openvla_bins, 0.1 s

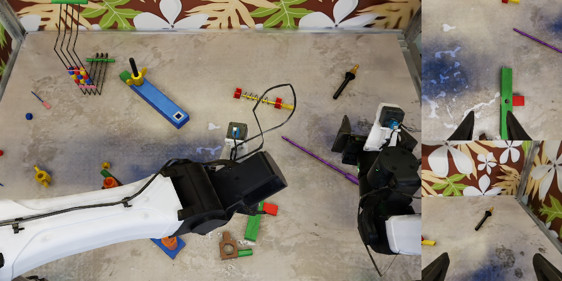R 331 -32 693, 23 -74 63, 97 16 -17, 93. L 52 82 639, 25 -4 97, 96 13 -25, 36. Camera 720, -1 -48 -88

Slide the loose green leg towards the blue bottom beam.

128 128 128 128 128 128 255 130 134 129 128 127 130 98
